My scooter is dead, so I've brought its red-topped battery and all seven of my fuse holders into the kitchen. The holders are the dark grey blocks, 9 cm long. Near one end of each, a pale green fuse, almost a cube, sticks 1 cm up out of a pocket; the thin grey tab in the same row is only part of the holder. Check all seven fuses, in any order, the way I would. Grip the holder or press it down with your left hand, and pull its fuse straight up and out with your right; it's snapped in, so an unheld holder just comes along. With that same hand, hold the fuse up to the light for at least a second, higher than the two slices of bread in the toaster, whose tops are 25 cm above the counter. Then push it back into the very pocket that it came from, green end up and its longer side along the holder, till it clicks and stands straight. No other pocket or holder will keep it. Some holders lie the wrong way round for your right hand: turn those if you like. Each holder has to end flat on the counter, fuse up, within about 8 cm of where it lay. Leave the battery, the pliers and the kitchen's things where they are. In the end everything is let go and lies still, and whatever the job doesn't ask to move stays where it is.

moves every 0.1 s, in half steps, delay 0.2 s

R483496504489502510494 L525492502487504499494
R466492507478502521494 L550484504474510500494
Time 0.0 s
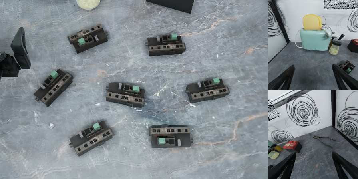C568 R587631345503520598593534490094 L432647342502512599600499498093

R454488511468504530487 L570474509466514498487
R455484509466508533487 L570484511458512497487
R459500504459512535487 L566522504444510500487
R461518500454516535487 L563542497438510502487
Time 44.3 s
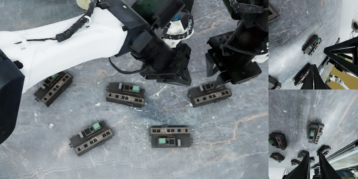C568 R545660317482598488542497409027 L532659316565574482569433473000

R443470526537456490500 L430448489498516480500
R440474528539456491500 L431454488498516480500
R434478532539456491500 L432460486498516480500
R432486532537454490500 L436462487498516480500
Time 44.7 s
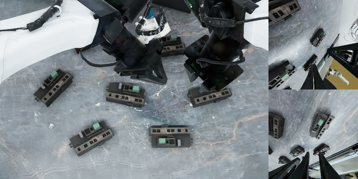C568 R535658314491599494566502425027 L518658316566571475565429473000

R427492534535454489500 L438466486498516480500
R424502535532456488500 L438472486498516480500
R422506534532456488500 L439478485498514480500
R422508534531456489500 L444484484496514479500
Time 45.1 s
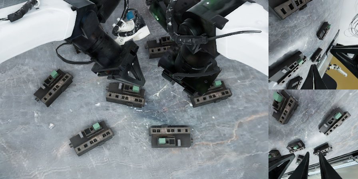C568 R526659314496600501581504441027 L508660316567568470562427473000

R427506534530460491500 L452488486497512481500
R435502535527468494500 L466488488497512481500
R444500534524476495500 L477494488496510485500
R451498533523480497500 L484498487495508487500
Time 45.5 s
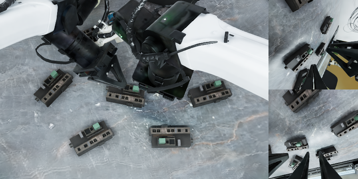C568 R515663313503600508593500463027 L497662315569564465556423470000

R455498533520484498500 L487496490495504487500
R459496530520486500500 L489492491495502487500
R460496531519488502500 L492490494494502489500
R463494530519488502500 L493490495496502489500
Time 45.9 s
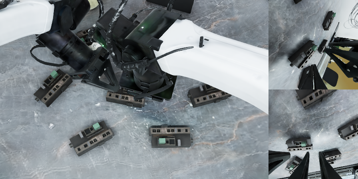C568 R510665314506599511596497471027 L494665314569562462554422469000

R463494530519490502500 L493488495496500489500
R461494529518490503500 L494486498496500489500
R464492528518492503500 L494486498496498489500
R468490528515494505500 L499484497495498491500
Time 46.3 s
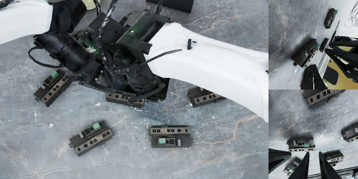C568 R508667314507599512597496475027 L493666314568561461553421468000

R473488527515496505500 L502480496495498491500
R477486527515496505500 L503478497495498491500
R477486527515498506500 L503478497495498491500
R478486525515498506500 L505478498495498491500
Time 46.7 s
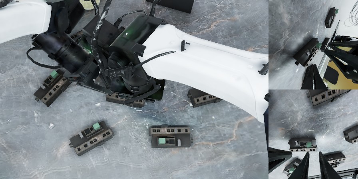C568 R507667314508599513597496478027 L492667313568561460552421468000

R478486525515498506500 L504480500497498492500
R480488522513498506500 L504484502498498495500
R485492515509498504500 L503488503
R492496509 L502492505
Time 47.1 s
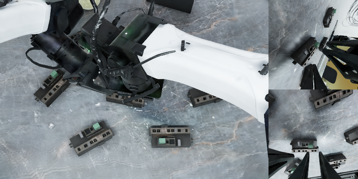C568 R505666316506598518598498478027 L492665313570558459550419471000

R498500504 L502494505
L502494505
L502496505
L500496504
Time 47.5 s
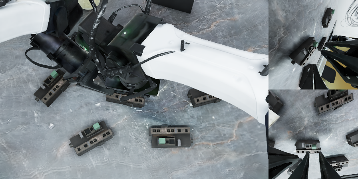C568 R504665318505598520598500479027 L492665313571557459549418471000

L501496503
L499498502
hold
R503514499498502499500 L508508501
R503526499496504498500 L520520500
R503534499 L520530500
R504538500 L513538499
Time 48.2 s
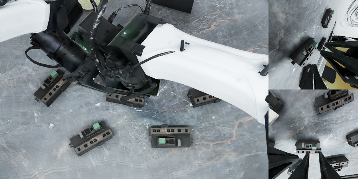C568 R504666318505598520598500479027 L493665313571557459549418471000

R505532498 L504544495
R505524498 L500550491495500502500
R505518498 L497548488492500503500
R506514496 L493544486492500508500
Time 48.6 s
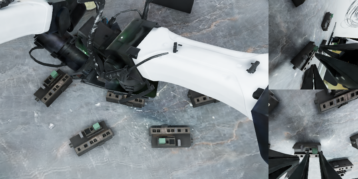C568 R504670318506598520598499479027 L495666315572558462548419468000

R508512497 L489540484495502511500
R509510495 L486540481495502515500
R509510495 L483544479494502519500
R509510495 L484540482495502517500
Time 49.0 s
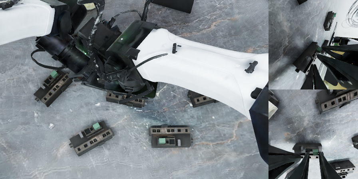C568 R503670318505598520598499479027 L494669315572558462549419468000

R506508496 L487536484494502513500
R503504497 L489532484493502510500
L492530483493502510500
L492530483493502510500
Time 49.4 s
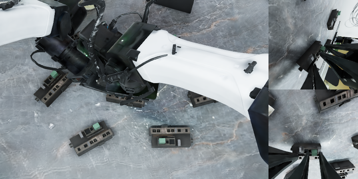C568 R504671318506598520598499479027 L493670315569561462551421467000

L492530483493502510500
L491530485493500510500
L491528485493500510500
L490528487494502508500
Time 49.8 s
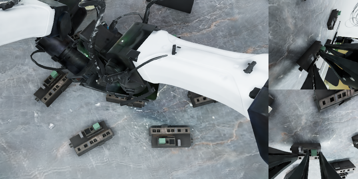C568 R504672318506598519598499478027 L493670315569561462551421467000

L490528487496502509500
L490528487496502509500
L490528489498502510500
L490528489498502510500
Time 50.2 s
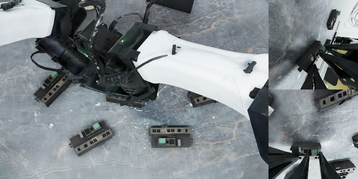C568 R504672317506598519598499478027 L493670314570560461551420469000

R500500500500500500494 L475554487499504523500
R500500500500500500494 L461582485502508536500
R500500500500500500487 L451596483503510543500
R500492500500500500488 L453594484503508543500
R502484501500500500490 L453594484504508541500
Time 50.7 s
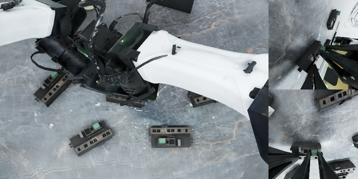C568 R504672317506598519598499478019 L493670314570560461551420469000

R499460502502500501493 L453594484504508541500
R499438502502500501495 L453594484504510541500
R499410502506500507495 L451594481503510543500
R499388502510500511504 L451594481503510543500
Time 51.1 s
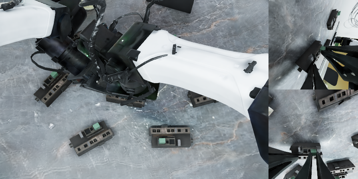C568 R504671317506598518597498478013 L493670314570560461551420469000

R503380499513500514500 L451594481503510543500
R500372500516500518500 L451594483504510541500
R499374502518500519500 L453594484504510541500
R502378501519500517500 L453594484504510541500
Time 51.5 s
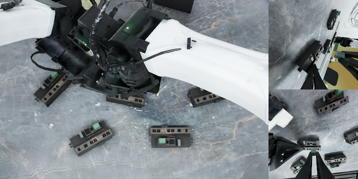C568 R503657318501598522597504478013 L493670314570560461551420469000

R502380501519500517500 L453594484504510541500
R504378502519500517500 L453594484504510541500
R506378502519500517500 L453594484504510541500
R506376502521502518500 L453594484504510541500
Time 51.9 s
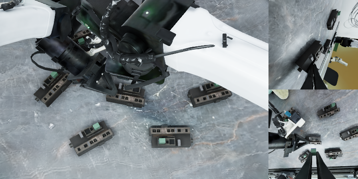C568 R503644318494596527597513478013 L493670314570560461551420469000

R508376501521502516500 L453594484504510541500
R508384501520502515500 L453594484504510541500
R509408500517500512500 L453594484504510541500
R510420498515500511500 L453594484504510541500
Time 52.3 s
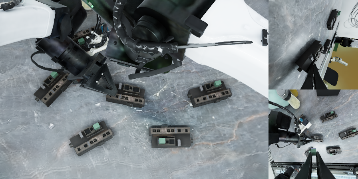C568 R502628319486593535595523479013 L493670314570560461551420469000

R510428498514500508500 L453594484504510541500
R507426499516500509500 L453594484504510541500
R506426501515500511500 L453594484504510541500
R507434499514500508500 L453594484504510541500
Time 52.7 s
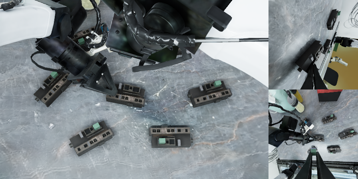C568 R502621319483591537594526480013 L493670314570560461551420469000

R508440497514500508500 L453594484504510541500
R507442499514500508500 L453594484504510541500
R507446499512500507500 L453594484504510541500
R505442498514500508500 L453594484504510541500
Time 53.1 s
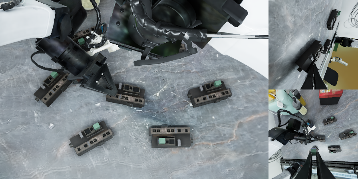C568 R502616319481590539594529480013 L493670314570560461551420469000

R505444498514500508500 L453594484504510541500
R505454498512500507500 L453594484504510541500
R505460498510500507500 L453594484504510541500
R505460498510500507500 L453594484504510541500
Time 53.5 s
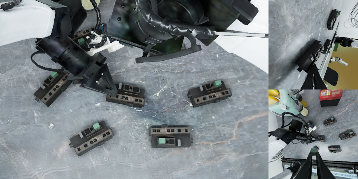C568 R502613320480589541593530480013 L493670314570560461551420469000

R503460497510500507500 L453594484504510541500
R503460497510500507500 L453594484504510541500
R503462497510500507500 L453594484504510541500
R503468497508500506500 L453594484504510541500
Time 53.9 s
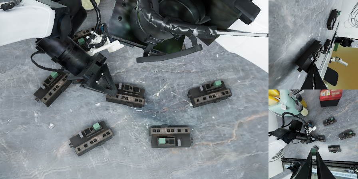C568 R502613320480589541593530480013 L493670314570560461551420469000

R503476497507500503500 L453594484504510541500
R502488501 L453594484504510541500
L453594484504510541500
R499504502 L453594484504510541500
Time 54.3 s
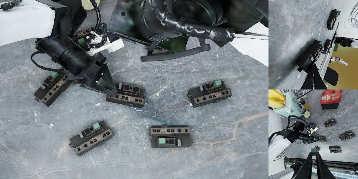C568 R503608319477587544592534482013 L493670314570560461551420469000

R499504502 L453594484504510541500
R497504501 L453594484504510541500
R497504501 L453594484504510541500
R497504501 L453594484504510541500
R497504501 L453594484504510541500
R497504501 L453594484504510541500
R497504501 L453594484504510541500
R497504501 L453594484504510541500
R498504499 L453594484504510541500
R498504499 L453594484504510541500
R500504500 L453594484504510541500
R499506502 L453594484504510541500
R499504502 L453594484504510541500
R499504502 L453594484504510541500
L453594484504510541500
L453594484504510541500
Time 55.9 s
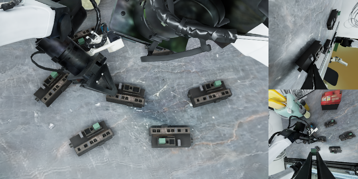C568 R503608319478586545593533482013 L493670314570560461551420469000

L453594484504510541500
L453594484504510541500
R501530498492500499500 L453594484504510541500
R501560498486500498500 L453594484504510541500
R501586498479500498500 L453594484504510541500
R497590497476498500500 L453594484504510541500
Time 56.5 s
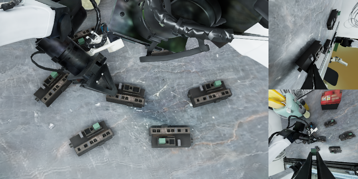C568 R503612319480588543593531481013 L493670314570560461551420469000

R492582499478498506500 L453594484504510541500
R487578499479496508500 L453594484504510541500
R487584499478496506500 L453594484504510541500
R487586499476494505500 L453594484504510541500
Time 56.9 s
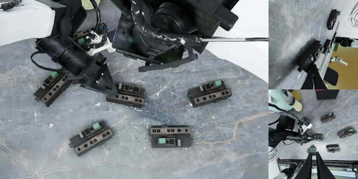C568 R504625318483593533594525477013 L493670314570560461551420469000

R486588498476494505500 L453594484504510541500
R486594496475492502500 L453594484504510541500
R489594495475492502500 L453594484504510541500
R489592495477492503500 L453594484504510541500
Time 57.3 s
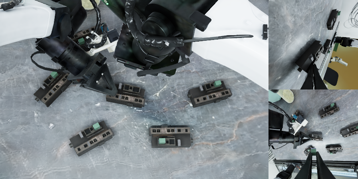C568 R504639318484596522594521475013 L493670314570560461551420469000

R491590496477492503500 L453594484504510541500
R492580494479492504500 L453594484504510541500
R492570494481492505500 L453594484504510541500
R494558493482492505500 L453594484504510541500
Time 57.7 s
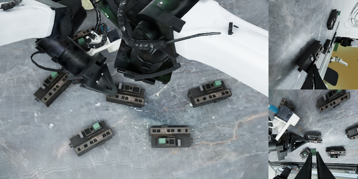C568 R504653317485598510595517474013 L493670314570560461551420469000

R494546493485494504500 L453594484504510541500
R497540492489494504500 L453594484504510541500
R500536491492496503500 L453594484504510541500
R502532490493496501500 L453594484504510541500
